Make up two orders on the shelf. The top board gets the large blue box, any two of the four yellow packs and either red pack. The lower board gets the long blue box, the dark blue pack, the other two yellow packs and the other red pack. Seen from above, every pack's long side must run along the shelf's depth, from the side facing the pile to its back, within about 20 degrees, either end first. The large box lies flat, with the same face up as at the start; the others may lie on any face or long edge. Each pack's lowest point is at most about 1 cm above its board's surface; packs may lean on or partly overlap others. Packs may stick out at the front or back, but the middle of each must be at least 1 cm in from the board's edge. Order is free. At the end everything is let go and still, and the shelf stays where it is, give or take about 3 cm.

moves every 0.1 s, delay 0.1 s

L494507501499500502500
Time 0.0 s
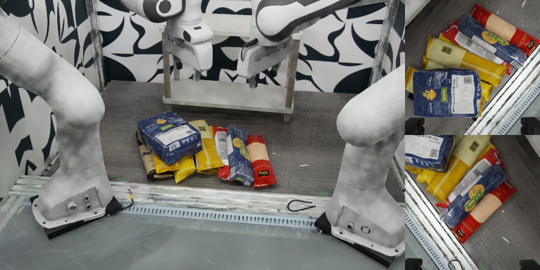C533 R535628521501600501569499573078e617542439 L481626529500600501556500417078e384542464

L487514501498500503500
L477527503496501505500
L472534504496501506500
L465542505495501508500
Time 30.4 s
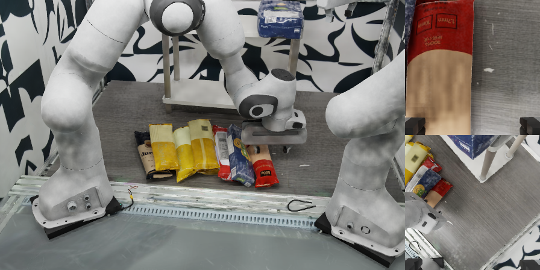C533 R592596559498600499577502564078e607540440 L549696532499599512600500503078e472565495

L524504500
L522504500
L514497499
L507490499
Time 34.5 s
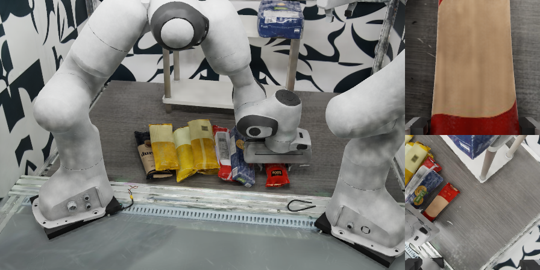C533 R592596559498600499577502564078e607540440 L549702518500598520600500500062e475567484

L500500500500500500460
L500500500500500500460
L500500500500500500460
L500494500
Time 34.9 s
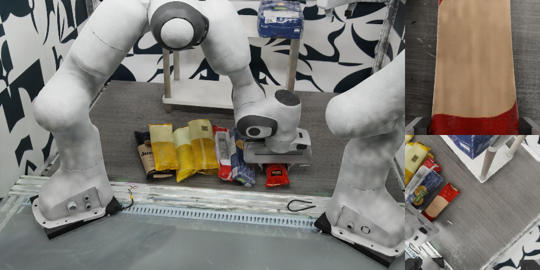C533 R592596559498600499577502564078e607540440 L549702518500598520600500500060e475567484

L500488500
L500477500
L499471501
L498465501500502498490
L497463501500503496490
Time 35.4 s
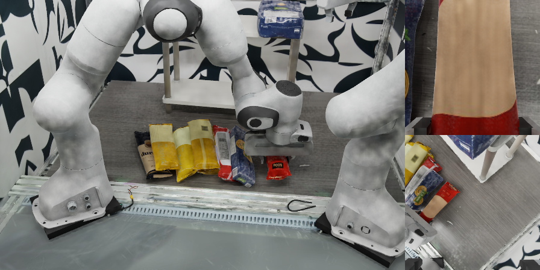C533 R592596559498600499577502564078e607540440 L549693518501598520600499499060e471562484

L496463501500502496490
L496466501501502497490
L498475501
L499482500501501498490
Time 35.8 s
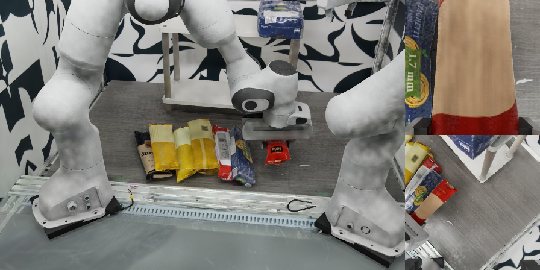C533 R592596559498600499577502564078e607540440 L548680518506598520600494496060e462554485

L499491501
L499496501
L500499500
L502498500
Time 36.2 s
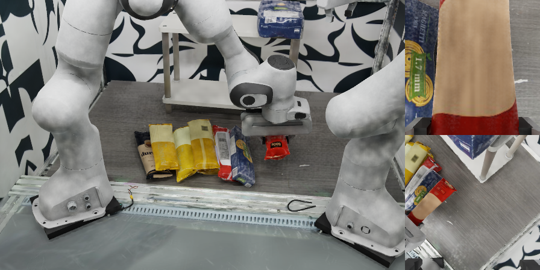C533 R592596559498600499577502564078e607540440 L547677518507598520600493496060e459552485

L502498501
L501498501
hold
hold
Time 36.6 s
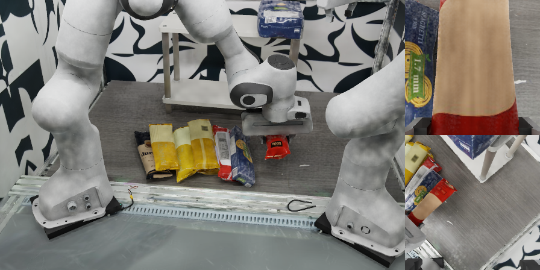C533 R592596559498600499577502564078e607540440 L547677518508598520600493496060e459552485

hold
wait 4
L496500509
L493500517500501500490
L491500534500502498490
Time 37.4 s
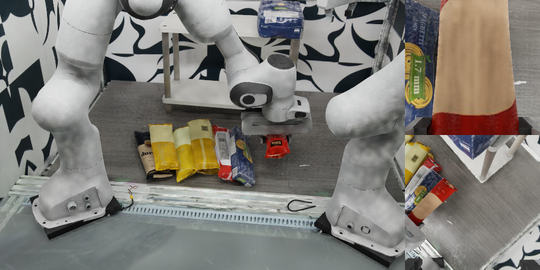C533 R592596559498600499577502564078e607540440 L547676520508598520600493496060e459551486

L492501542499502497490
L497503552499502497490
L504504556499502497490
L513505559500503496490
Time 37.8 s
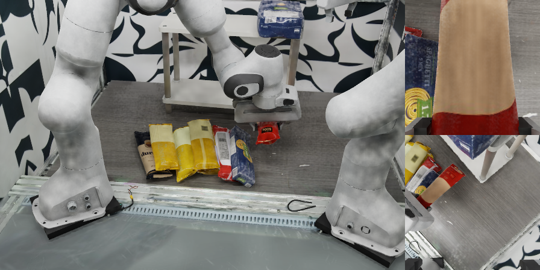C533 R592596559498600499577502564078e607540440 L544676540511597520599490493060e459552493

L514505558499503496490
L514505556499502496490
L514504555499502497490
L516508548
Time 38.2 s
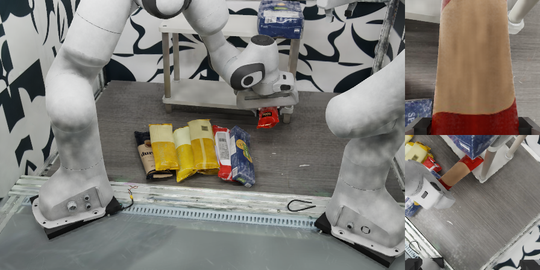C533 R592596559498600499577502564078e607540440 L548678565517597520598485490060e464559505

L517511542
L517513534
L516512531
L513509525
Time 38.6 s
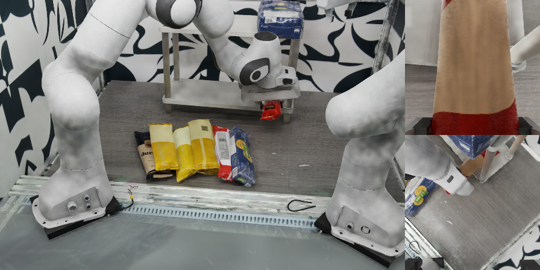C533 R592596559498600499577502564078e607540440 L553682582517597519598484489060e468568515

L511508521
L508507514
L506507510
L503505505
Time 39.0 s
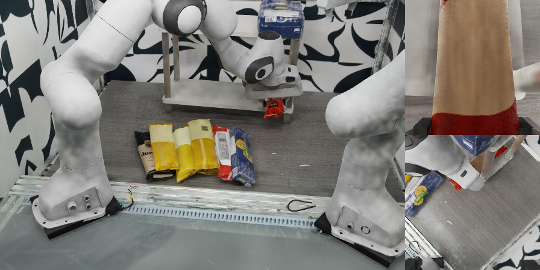C533 R592596559498600499577502564078e607540440 L557684590518596520598484489060e470574519

L501503502
L500503500
L500503500
L500503500
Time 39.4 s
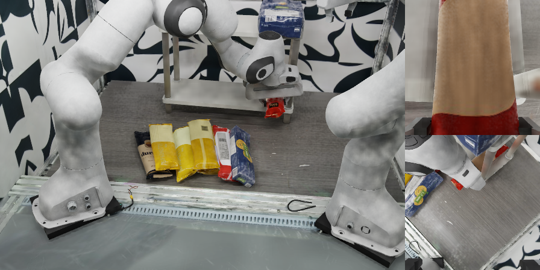C533 R592596559498600499577502564078e607540440 L558684590518596519598484489060e471575520

L500502500
L500502500
hold
hold
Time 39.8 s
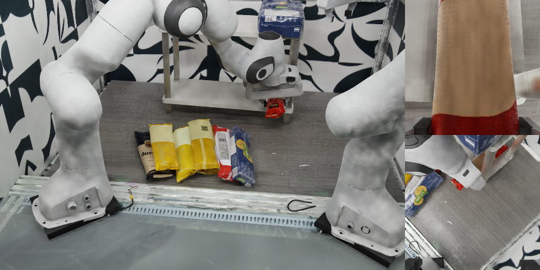C533 R592596559498600499577502564078e607540440 L558685590518597519598484489060e471576520

hold
hold
hold
L500501500500500499519
L499502500500500499519
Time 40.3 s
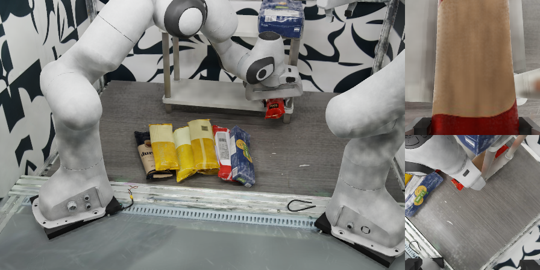C533 R592596559498600499577502564078e607540440 L558685590518597519598484489060e471576520

L498502500500501500518
L498501500
L498492497
L496483495
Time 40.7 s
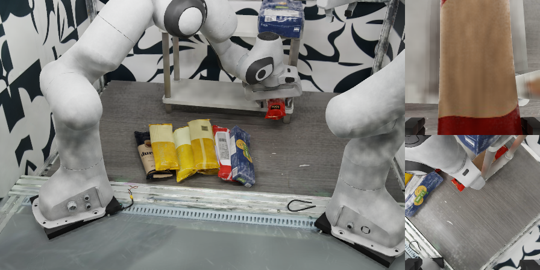C533 R592596559498600499577502564078e607540440 L557685591518597518598484489078e470575520

L492476481501499503500
L489476468501499507500
L488485450502498511500
L487493443502497514500
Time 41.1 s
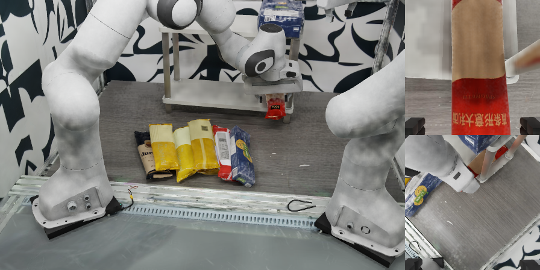C533 R592596559498600499577502564078e607540440 L554676581512598519599490490078e468567513

L481503442503497515500
L479506444502497515500
L474512449502497514500
L472516451502497514500
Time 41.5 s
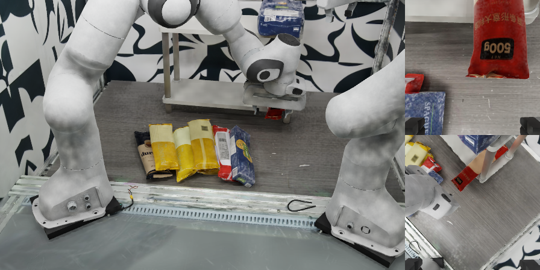C533 R592596559498600499577502564078e607540440 L547678557490597520599512494078e468561499

L472519452503497514500
L473519452502497514500
L477516459502498512500
L479515464502498510500
